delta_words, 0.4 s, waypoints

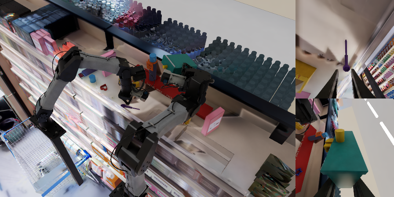R 148 644 722, -15 8 98, 21 -97 11, 36. L -104 968 824, 3 100 0, -28 1 -96, 31. Camera 1023, 0 75 66, 100 0 0

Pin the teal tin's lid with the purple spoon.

R tipaway 0 close 36 L left 4 down 10 near 2 tipleft 2 close 1
